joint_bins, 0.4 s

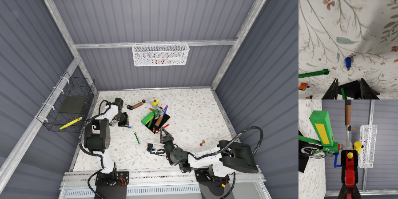R joints 79 89 28 66 63 -97, 214 -6 211, 96 26 5, -6 3 100, 7. L joints -4 107 74 -55 15 -101, 340 235 56, 3 -26 -96, 99 11 0, 36. Camera -118 74 898, 64 -1 -77, -3 -100 -1

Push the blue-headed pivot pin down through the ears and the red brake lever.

128 128 128 128 128 128 0 125 132 118 143 127 125 99
